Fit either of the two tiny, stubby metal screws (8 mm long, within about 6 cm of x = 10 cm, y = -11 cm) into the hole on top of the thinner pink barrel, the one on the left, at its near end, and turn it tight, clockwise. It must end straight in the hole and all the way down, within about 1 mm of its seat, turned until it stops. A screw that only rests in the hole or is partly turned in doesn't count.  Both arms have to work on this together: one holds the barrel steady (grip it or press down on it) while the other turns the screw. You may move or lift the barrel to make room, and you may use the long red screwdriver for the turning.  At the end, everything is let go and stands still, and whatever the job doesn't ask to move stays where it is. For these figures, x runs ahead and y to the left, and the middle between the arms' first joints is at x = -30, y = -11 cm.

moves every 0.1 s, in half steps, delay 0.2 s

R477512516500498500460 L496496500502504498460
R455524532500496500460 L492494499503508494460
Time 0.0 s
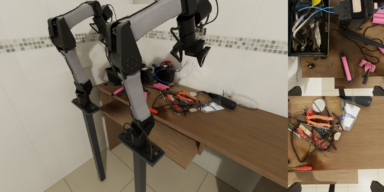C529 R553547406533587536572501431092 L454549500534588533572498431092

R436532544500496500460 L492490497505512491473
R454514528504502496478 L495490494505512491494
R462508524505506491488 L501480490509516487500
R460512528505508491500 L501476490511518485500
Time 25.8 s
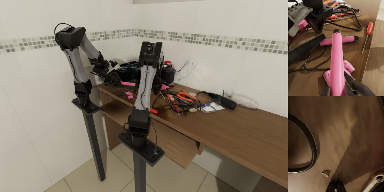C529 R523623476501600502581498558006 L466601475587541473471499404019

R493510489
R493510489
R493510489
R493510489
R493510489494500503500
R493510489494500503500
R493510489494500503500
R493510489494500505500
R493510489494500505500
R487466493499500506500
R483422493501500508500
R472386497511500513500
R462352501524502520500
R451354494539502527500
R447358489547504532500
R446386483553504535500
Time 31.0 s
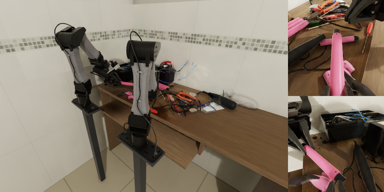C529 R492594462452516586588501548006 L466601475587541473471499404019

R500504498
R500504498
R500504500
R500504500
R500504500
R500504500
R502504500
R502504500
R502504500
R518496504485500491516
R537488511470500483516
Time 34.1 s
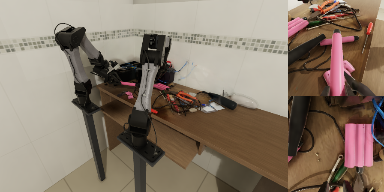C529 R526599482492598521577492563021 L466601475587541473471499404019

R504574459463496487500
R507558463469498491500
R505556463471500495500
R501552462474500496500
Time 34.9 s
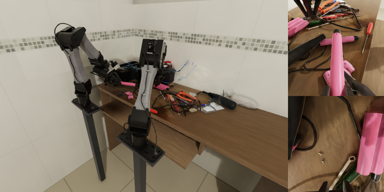C529 R525608481498599510575495566021 L466601475587541473471499404019

R497564466478502498500
R499562468478502498500
R501558468478500498500
R503552470480500498500
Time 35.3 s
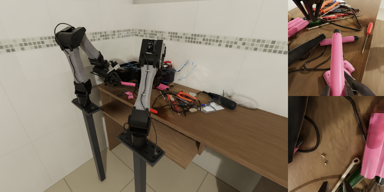C529 R524611480498600508575496566021 L466601475587541473471499404019

R503550468480500498500
R503550468478500498500
R503550466478500498500
R501542470480500500500
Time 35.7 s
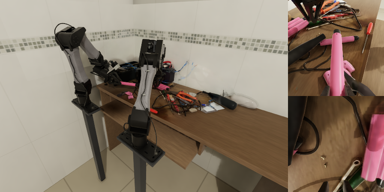C529 R524611480498600508575496566021 L466601475587541473471499404019

R499528472484500499500
R498510480490500501500
R499500484494500501500
R497498488
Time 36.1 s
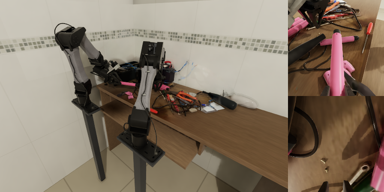C529 R525617478499600502575499566021 L466601475587541473471499404019

R497498492
R498494498
R500494500
R500494502
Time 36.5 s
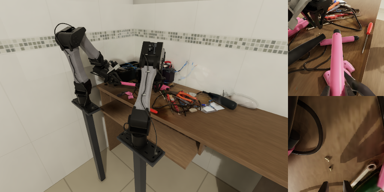C529 R524618476499600499575502566021 L466601475587541473471499404019

R500494504
R500494504
R500494504
R500494504
R500494504
R500494504
R494498505502484500500
R488500505502470500500
R482506506502470500500
R480512506502478500500
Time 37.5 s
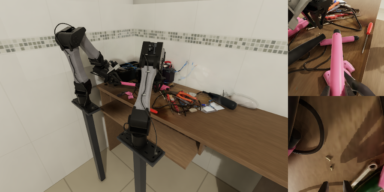C529 R524618476499600499573502569021 L466601475587541473471499404019

R484518505502486500500
R491520509504492500500
R497518512506494499500
R499518514506496499500
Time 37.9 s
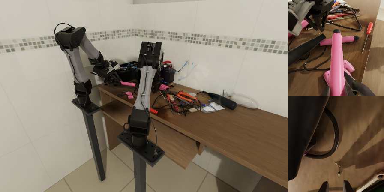C529 R521619475498600497567503574021 L466601475587541473471499404019

R501518516506496499500
R501518516506496499500
R501522514506496499500
R499524512504496498500
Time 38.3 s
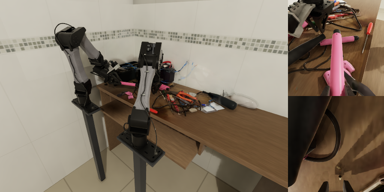C529 R521620475499600497567503574021 L466601475587541473471499404019

R501528510504496498500
R499526512504496500500
R501524512504496500500
R501520512504496500500
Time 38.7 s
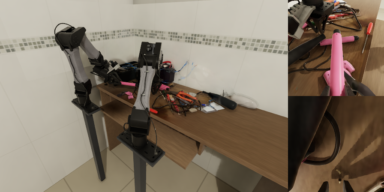C529 R520622475499600497567503574021 L466601475587541473471499404019

R501520512
R501520510
R501520510
R501520508
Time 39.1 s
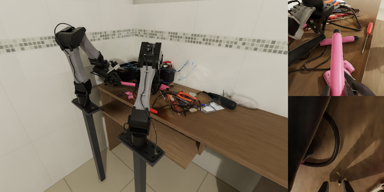C529 R521622476499600498567502574021 L466601475587541473471499404019

R500516504
R500514502
R500510500
R500510500
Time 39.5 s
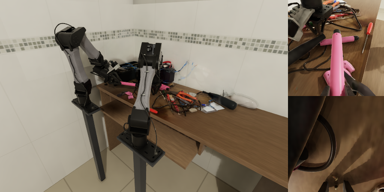C529 R521623477499600500566501575021 L466601475587541473471499404019

R500510500
R500510500
R500510500
R500510500
R500510500
R500510500
R500510500
R500510500
R500510500500500500495
R500510500500500500495
R500510498500500500495
R498510496498500502495
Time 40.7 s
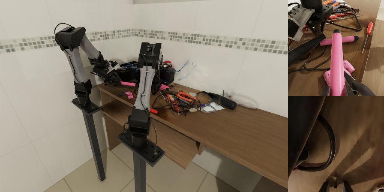C529 R521623477500600500566500575017 L466601475587541473471499404019

R497510494498500502495
R495510492496500502495
R495508492496500502495
R493510493
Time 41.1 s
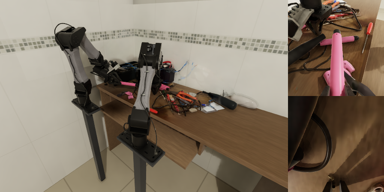C529 R522623478501600501565499576011 L466601475587541473471499404019

R491510489494500505500
R491508489494500505500
R491508489494500505500
R491508489494500505500
R491508489494500505500
R491508489494500505500
R491508489494500505500
R491508489494500505500
R491508489494500505500
R491508489494500505500
R491508489494500505500
R491508489494500505500
R491508489494500505500
R491508489494500505500
R491508489494500505500
R491508489494500505500
R491508489494500505500
R487464491499502508500
R481418494501502510500
R469382495512504517500
R466348505524508522500
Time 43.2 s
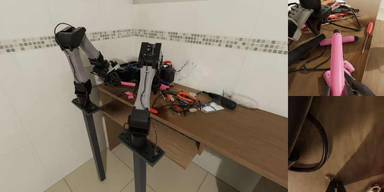C529 R522623478501600501565499576005 L466601475587541473471499404019

R464348503539512527500
R475360508538512521500
R478372504546514522500
R481396512552516523500
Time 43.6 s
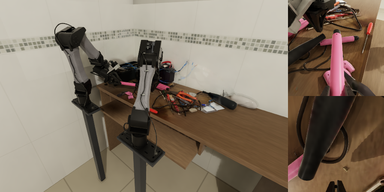C529 R515615475489599502566506575005 L466601475587541473471499404019

R480410502557520527500
R485404513565522528500
R488396527571524530500
R487392535575522529500
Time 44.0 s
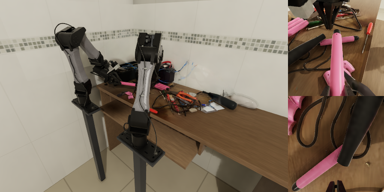C529 R509610466475596514570508571005 L466601475587541473471499404019

R487392535575522529500
R485392533575522529500
R487390533575520529500
R489386533575520529500
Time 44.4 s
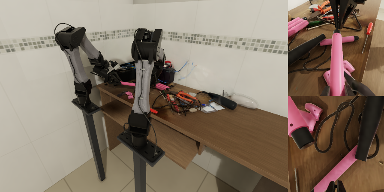C529 R504608461464588532575507566005 L466601475587541473471499404019

R489384533577520529500
R489382531577520529500
R489380529577520529500
R491376533579520529500
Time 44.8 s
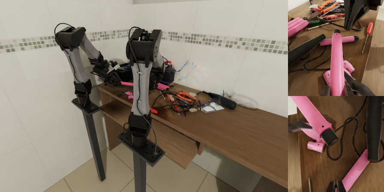C529 R498607456454571554581508558005 L466601475587541473471499404019

R493376535579518527500
R492380543581516527500
R492380549582514523500
R499380552574510515500
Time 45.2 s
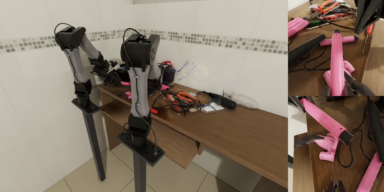C529 R494606453451551570585511551005 L466601475587541473471499404019

R501388554565506508500
R499394554559502505500
R496406547553502503500
R499416536544502502500
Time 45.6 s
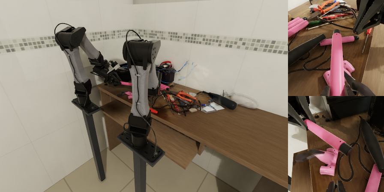C529 R492603457451534581587510549005 L466601475587541473471499404019

R501418536542502498500
R503420538538502497500
R503426536534502497500
R507426532532504497500
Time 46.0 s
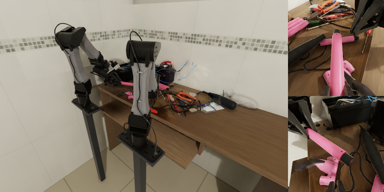C529 R490602459450527582586509550005 L466601475587541473471499404019

R511424531532504495500
R513426529530504495500
R512428527528504495500
R512430527528504495500
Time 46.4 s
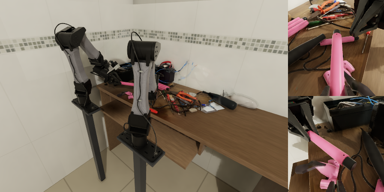C529 R490602459449525582586508550005 L466601475587541473471499404019

R511434527526504496500
R510440523524504496500
R507454515518504496500
R505470508512504497500
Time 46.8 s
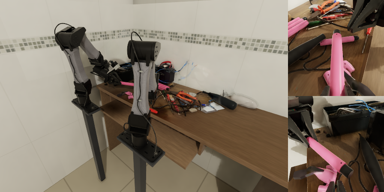C529 R490598461450521584586506550005 L466601475587541473471499404019

R504486504506502497500
R502496502
hold
R502504502
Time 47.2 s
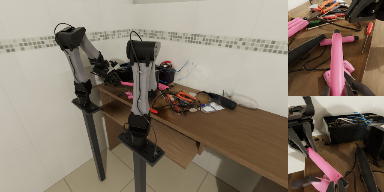C529 R491593462450515585586501550005 L466601475587541473471499404019

R502504500
R502504500
R502504500
R500504500
R500504500
R500504500
R500504498
R493504513
R488504525
R488506525
R488518523494502501500
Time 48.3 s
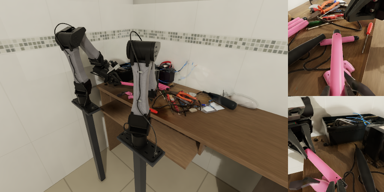C529 R490591464451514586587499550005 L466601475587541473471499404019

R490534519490502503500
R491538515488502503500
R495538512490502503500
R497536510492502503500
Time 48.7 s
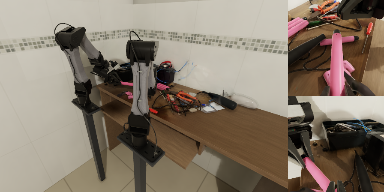C529 R488590468450513586586498550005 L466601475587541473471499404019

R499538508492500503500
R498536504494500503500
R498528504
R500526502
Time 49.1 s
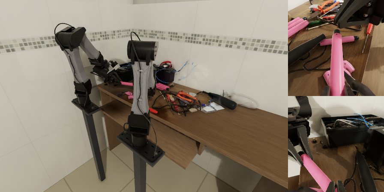C529 R488593468451516586587499550005 L466601475587541473471499404019

R498524502
R498524502
R498522500
R498518500
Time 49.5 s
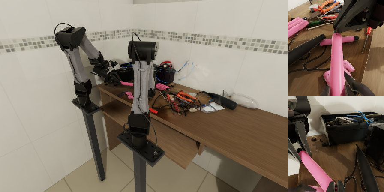C529 R488596469451516586587500550005 L466601475587541473471499404019

R498516500
R498516498
R498516498
R498518498
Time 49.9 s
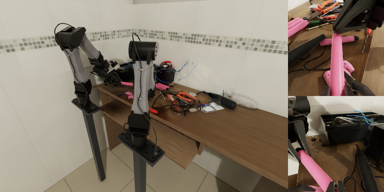C529 R488596469451516586587499550005 L466601475587541473471499404019

R498516498
R498514496
R498512496494500503500
R498512496494500503500
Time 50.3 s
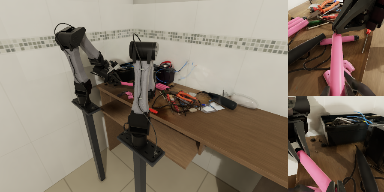C529 R488596469451514586587498550005 L465601475587542473471499404019

R498512496494500503500
R500512496
R500510496
R500510496
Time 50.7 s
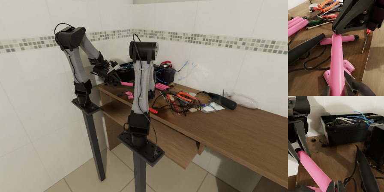C529 R488597469451514586587500550005 L465602475587542473471499404019

R500510496
R500508496
R500508496
R500508498
R500506498
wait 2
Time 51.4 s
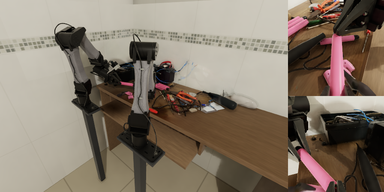C529 R488598469451515586587501549005 L465602475587542473471499404019

hold
R500500500500500500512
R500500500500500500512
R500500500500500500507
hold
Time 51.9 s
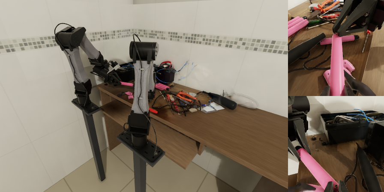C529 R488598469451516586587501549016 L465601475587542473471499404019

hold
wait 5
R502482498500500500508
R504466496500500500508
R497470506486504495505
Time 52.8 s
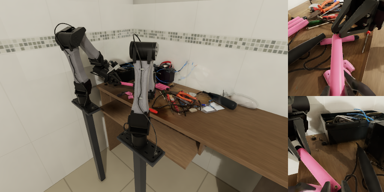C529 R488598469451516586587501549018 L465601475587542473471499404019

R492472519475508488500
R489478531468512483500 L478504522502492502490
R489486537464512479500 L456506544502482504490
R500494526472512480500 L456508544503484506490
